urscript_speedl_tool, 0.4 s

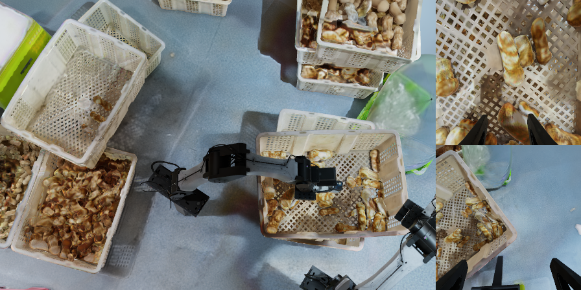R 575 1529 239, 27 89 37, 81 -1 -58, 94. L 302 1790 376, 23 97 -1, -11 1 -99, 46. Camera 2209, 0 96 29, 100 0 0

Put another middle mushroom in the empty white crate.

speedl(in_tool([0.000, 0.000, 0.000, 0.00, 0.00, 0.00]), a=5) # right
rq_move(0) # right
speedl(in_tool([-0.001, 0.005, 0.037, 0.00, 0.01, -0.01]), a=5) # left
rq_move(130) # left
